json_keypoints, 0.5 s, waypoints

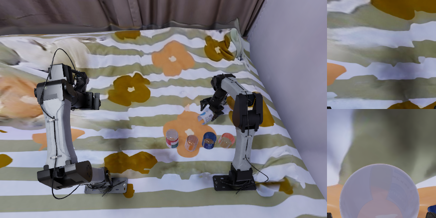R 366 -231 46, -25 28 -93, -82 -57 5, 87. L 276 352 298, 45 -1 -89, -1 -100 1, 92. Camera -156 39 899, 55 -1 -83, -2 -100 0
{"right": {"points": [395.9, -264.0, 157.4, 409.9, -200.7, 43.1, 321.7, -261.2, 49.0]}, "left": {"points": [222.4, 353.4, 405.5, 275.6, 295.7, 298.8, 277.3, 407.9, 297.9]}}

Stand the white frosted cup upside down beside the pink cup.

{"right": {"points": [396.0, -270.2, 125.2, 407.0, -199.8, 15.9, 322.0, -256.9, 18.6]}, "left": {"points": [222.3, 353.4, 405.7, 275.7, 295.7, 299.0, 277.4, 407.9, 298.2]}}
